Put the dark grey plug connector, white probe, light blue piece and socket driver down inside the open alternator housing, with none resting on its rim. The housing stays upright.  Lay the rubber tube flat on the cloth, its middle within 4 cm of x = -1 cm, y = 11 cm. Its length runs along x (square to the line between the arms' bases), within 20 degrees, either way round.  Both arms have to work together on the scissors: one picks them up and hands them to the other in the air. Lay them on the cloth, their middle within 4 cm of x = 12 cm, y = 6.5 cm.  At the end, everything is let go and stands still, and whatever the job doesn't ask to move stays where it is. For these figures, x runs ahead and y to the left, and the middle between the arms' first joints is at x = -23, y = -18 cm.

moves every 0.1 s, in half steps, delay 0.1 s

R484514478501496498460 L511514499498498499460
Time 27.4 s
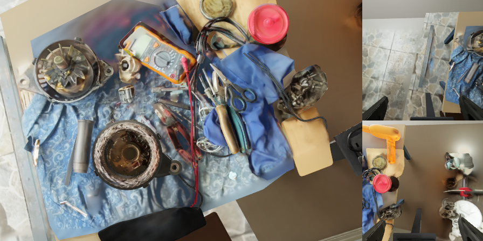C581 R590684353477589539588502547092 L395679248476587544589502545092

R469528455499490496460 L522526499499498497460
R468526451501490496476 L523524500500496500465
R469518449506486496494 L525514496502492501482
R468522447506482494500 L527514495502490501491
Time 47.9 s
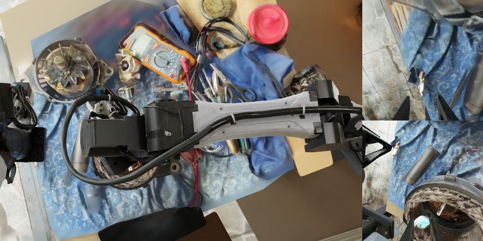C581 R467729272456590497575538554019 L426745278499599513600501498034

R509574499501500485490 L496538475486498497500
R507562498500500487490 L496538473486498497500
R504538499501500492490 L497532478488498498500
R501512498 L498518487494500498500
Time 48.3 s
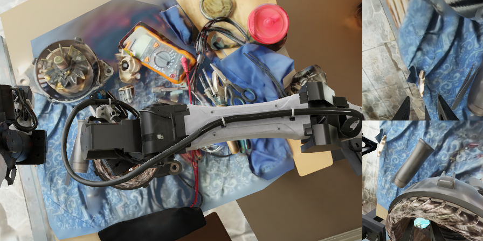C581 R468739272462593497577533554019 L425748276500600508600500499034

L499506496
R498494499
R498494499
R498494499
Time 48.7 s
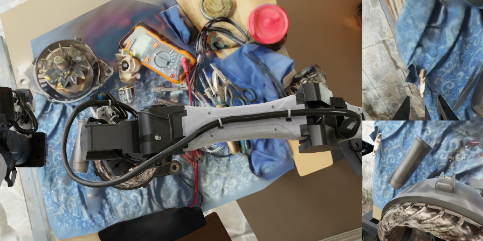C581 R468739272463593497577533554019 L425749275501600507600499498034

R498494499
R498494499
R498494499
R498494499
R498494499
R498494499
R498494499
R498494499
R498494499
R500496500
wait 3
R501498498500500500514 L499508502
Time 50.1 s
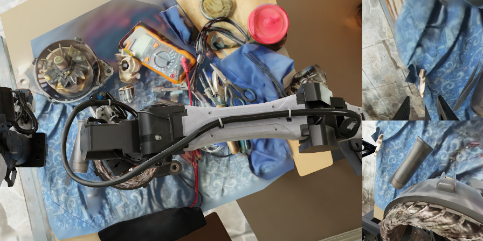C581 R468738272462593497577533554019 L425749275501600507600499498034

R503498499500500500506 L497516501
R508468501502500501500 L498520499
R516440503505500504500 L499522497
R511426504506500508500 L499522497
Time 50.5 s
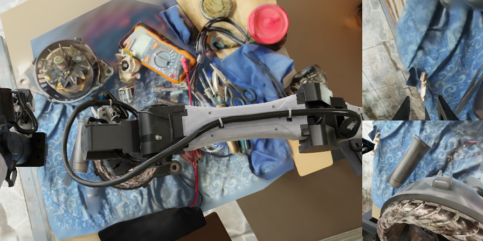C581 R470738273465594498578531554025 L425751276501600509600500498034

R523410512511500510500 L499522496
R536392519516500510500 L501520496
R551382524520498509500 L501522496
R539414516517498506500 L501518498
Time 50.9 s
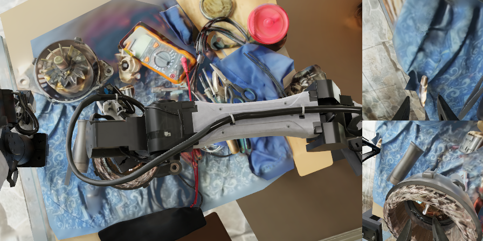C581 R474727276463593504578529555025 L424753276500600509600500498034

R551448518518496504500 L501518496
R567474521521496501500 L501518496
R583474529523496501500 L501520496
R561462521520496505500 L501518496
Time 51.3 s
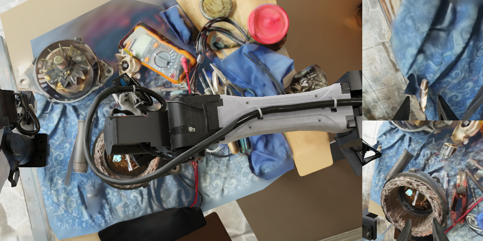C581 R484724280464593512578523558025 L424755276501600509600500498034

R559466525519496506540 L501514496
R564484528521496505540 L501510498
R584498533523496501528 L501508498
R561492525518496502510 L501508498
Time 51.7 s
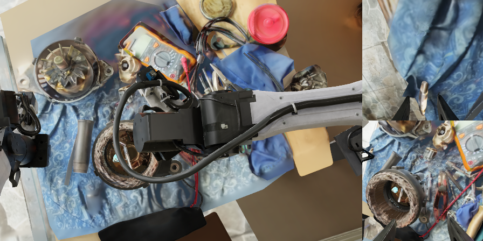C581 R494722285462590520578519560068 L425756276501600508600500498034

R560492527518496502505 L501508498
R564502530522498503500 L501506498
R580512538525498502500
R560502529518498502500
